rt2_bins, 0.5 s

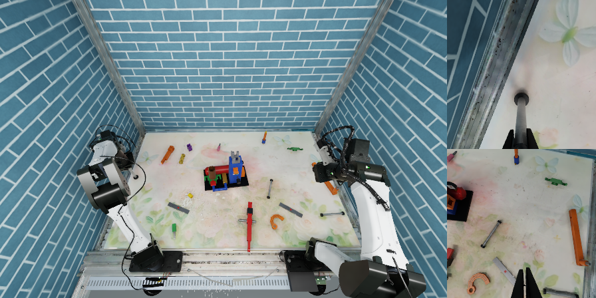R 275 -323 257, 60 14 -79, 23 -97 0, 0. L 397 517 94, 22 9 -97, 42 -91 1, 11. Camera -123 35 861, 64 0 -77, 0 -100 -1

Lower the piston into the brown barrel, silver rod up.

0 128 128 128 128 128 128 255 122 125 137 126 133 128 255
